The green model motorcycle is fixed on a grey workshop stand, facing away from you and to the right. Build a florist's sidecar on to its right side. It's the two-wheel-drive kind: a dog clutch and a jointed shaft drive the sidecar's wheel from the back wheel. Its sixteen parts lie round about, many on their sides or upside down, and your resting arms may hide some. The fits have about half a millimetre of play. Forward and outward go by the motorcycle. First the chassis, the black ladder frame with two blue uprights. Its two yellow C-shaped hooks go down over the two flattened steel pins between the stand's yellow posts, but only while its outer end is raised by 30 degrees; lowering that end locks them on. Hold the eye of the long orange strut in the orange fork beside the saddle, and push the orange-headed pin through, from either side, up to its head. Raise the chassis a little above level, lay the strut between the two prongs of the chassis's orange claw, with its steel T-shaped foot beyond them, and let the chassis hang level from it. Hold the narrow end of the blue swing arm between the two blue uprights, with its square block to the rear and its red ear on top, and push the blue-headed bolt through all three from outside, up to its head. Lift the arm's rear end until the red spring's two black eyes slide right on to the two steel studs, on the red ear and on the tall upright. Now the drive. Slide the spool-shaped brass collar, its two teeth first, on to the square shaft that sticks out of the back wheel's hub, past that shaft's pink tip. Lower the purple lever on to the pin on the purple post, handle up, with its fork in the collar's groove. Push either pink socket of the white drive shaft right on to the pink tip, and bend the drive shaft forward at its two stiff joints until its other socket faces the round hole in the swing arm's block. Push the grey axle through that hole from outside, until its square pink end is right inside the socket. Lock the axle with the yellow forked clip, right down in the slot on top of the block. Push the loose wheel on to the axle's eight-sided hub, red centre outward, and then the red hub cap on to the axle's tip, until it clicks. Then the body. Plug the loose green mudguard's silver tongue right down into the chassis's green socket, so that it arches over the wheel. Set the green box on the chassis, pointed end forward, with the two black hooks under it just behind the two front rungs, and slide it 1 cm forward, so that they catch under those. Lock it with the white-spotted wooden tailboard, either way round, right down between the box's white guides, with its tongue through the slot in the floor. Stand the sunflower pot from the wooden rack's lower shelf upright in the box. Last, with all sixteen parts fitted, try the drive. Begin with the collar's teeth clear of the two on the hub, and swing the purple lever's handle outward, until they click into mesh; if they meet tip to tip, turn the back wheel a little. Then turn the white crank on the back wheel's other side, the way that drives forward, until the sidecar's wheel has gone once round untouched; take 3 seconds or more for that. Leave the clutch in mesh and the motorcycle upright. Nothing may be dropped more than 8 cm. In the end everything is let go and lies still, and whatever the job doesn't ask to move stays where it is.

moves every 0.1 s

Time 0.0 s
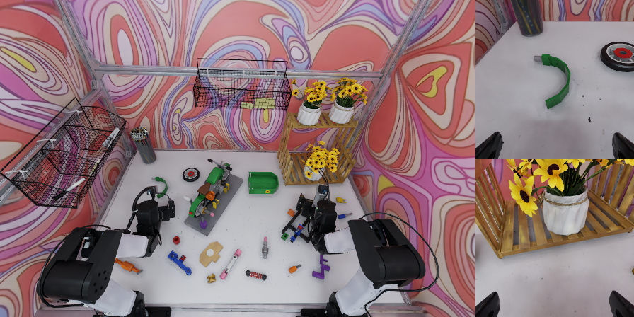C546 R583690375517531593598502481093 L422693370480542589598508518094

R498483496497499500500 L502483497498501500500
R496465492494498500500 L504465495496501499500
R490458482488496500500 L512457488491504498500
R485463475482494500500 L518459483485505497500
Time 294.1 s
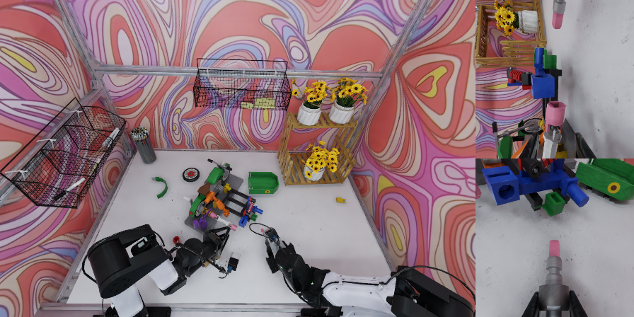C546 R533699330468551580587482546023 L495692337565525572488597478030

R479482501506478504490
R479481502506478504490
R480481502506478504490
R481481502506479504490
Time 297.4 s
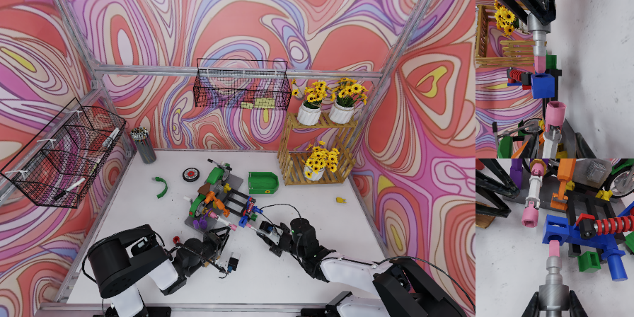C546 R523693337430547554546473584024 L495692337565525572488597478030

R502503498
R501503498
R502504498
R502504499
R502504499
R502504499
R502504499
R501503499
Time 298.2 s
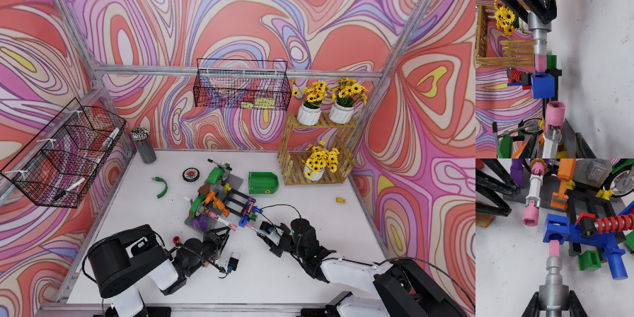C546 R524693336430547554547473584024 L495692337565525572488597478030

hold
hold
hold
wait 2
L503498503503501498500
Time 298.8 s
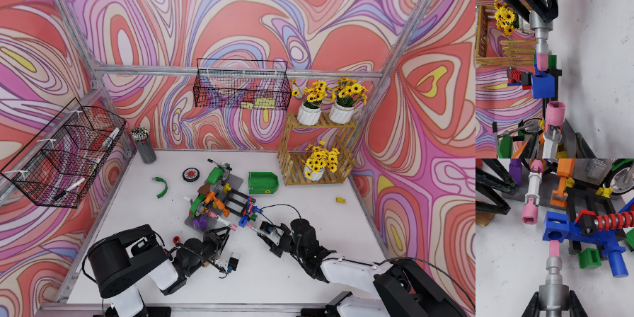C546 R524693336431548554547473584024 L495692337565525572488597478030

L506495506507501495500
L509498509506501496500
L510500510504501498500
L510495509504501498500
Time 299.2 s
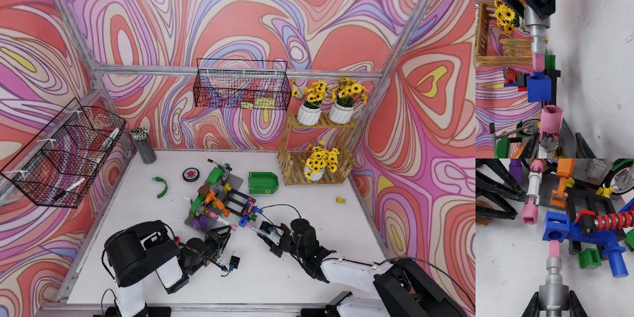C546 R524693336431548554547473584024 L497693340565522573490597479030

L509498508503502500500
L506503504
L506505504
L507505504501502502500
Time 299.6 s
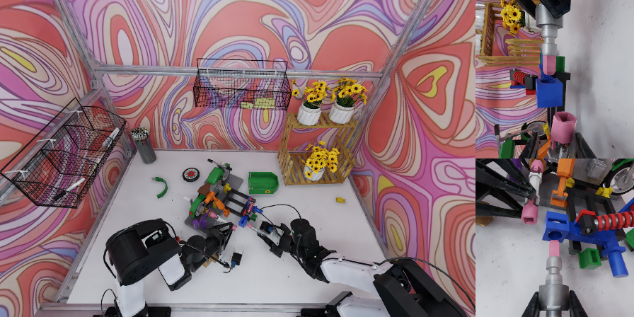C546 R524693336431548554547473584024 L499692342565519573492598481030

L508506506
L506507504
L504507502
L503508499
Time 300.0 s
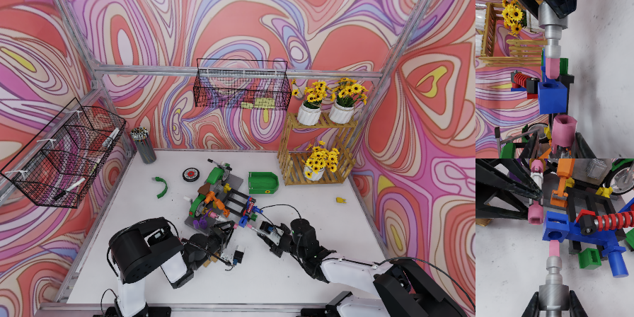C546 R524693336431548554547473584024 L500691343566519573492598482030

L502508499
L502508499
L502508499
L502506499
L502503500
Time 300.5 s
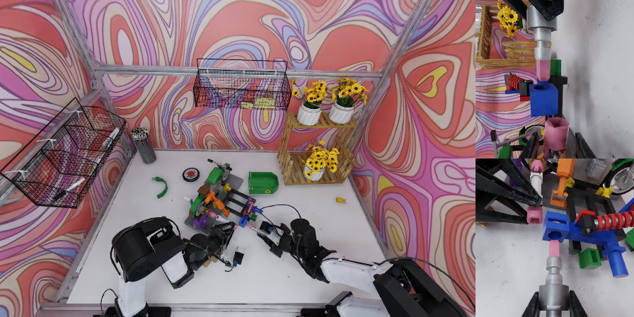C546 R524693336431548554547473584024 L500693343566520572490598482030

hold
hold
hold
hold
L500499500500499499495
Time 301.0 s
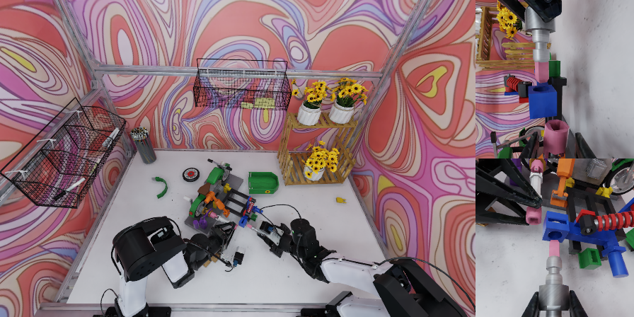C546 R524693336431548554547473584024 L500694343566521572489598482030

L500499500500499499495
L500499500500499499495
L500499500500499499492
L500498500500500499495
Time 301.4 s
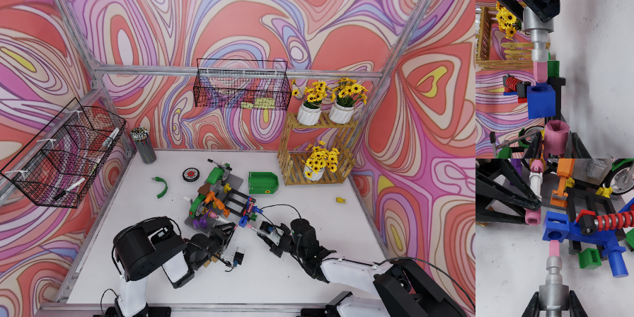C546 R524693336431548554547473584024 L500694343566521572489598482023

L500498500500500499492
L500499500500500499492
L500499500500500499495
L501499501500500499495
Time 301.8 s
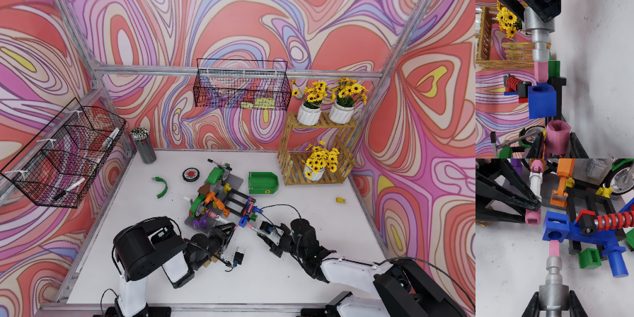C546 R524693336431548554547473584024 L500694343566520572489598482021

L502499502499501499506
L502499504
L502498506
L502499506499501499500
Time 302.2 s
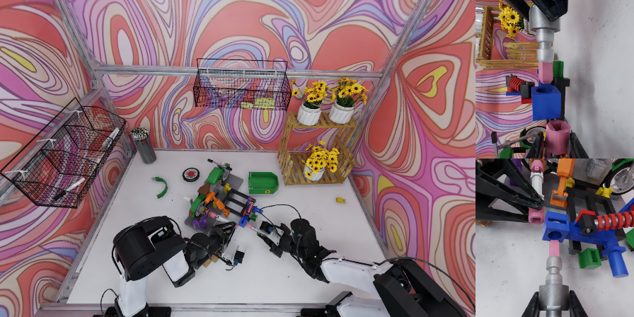C546 R524693336431548554547473584024 L501693344566519572491598482021

L502500506
L502500506499501499500
L502500506
L502500507499500499500
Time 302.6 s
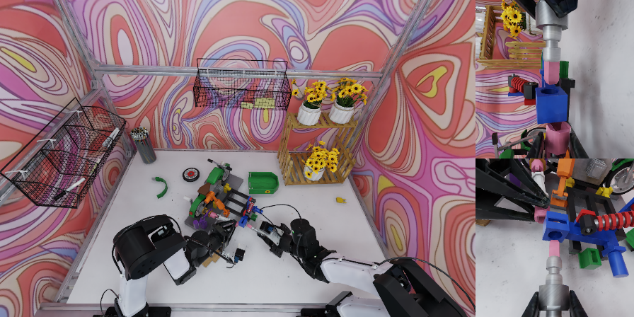C546 R524693336431548554547473584024 L502692346567518572492598482021

L501500506
L501500506499501499500
L501501506
L501500507499501498500
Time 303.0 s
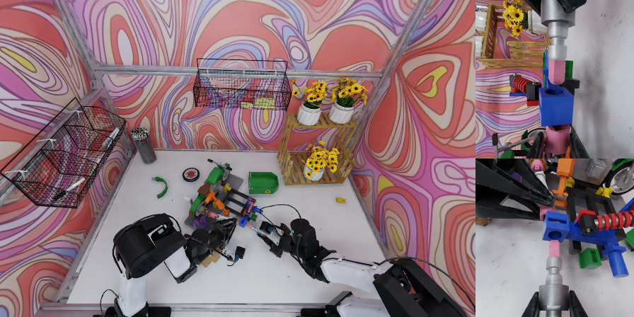C546 R524693336431548554547473584024 L502691347567517572493598482021

L501500507
L501500507
L501498507499501498500
L500498507
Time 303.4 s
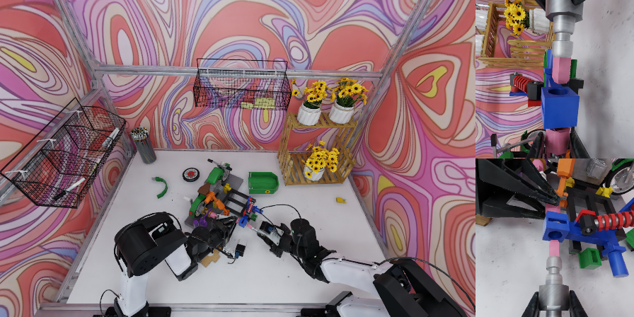C546 R524693336431548554547473584024 L502691349568517572495598482021

L500499508500500498500
L500500506
L500500504
L500498502
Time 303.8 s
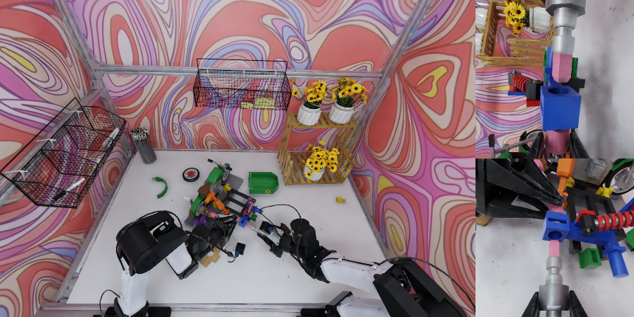C546 R524693336431548554547473584024 L502692350568517572496598482021

L499498502
L499498502
L499497502
L499498502
L500498502
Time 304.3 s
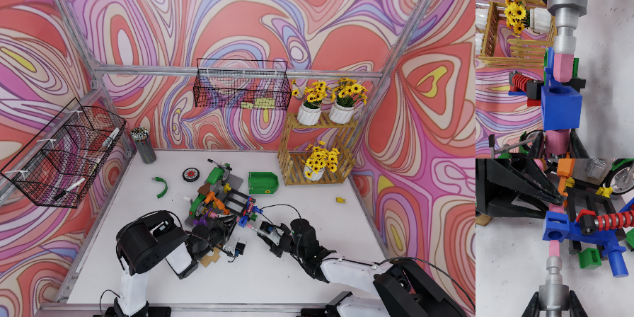C546 R524693336431548554547473584024 L502691350568516571496598481021

L500498502
L500498502
hold
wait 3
R498500501497499502490 L500499499500501499500
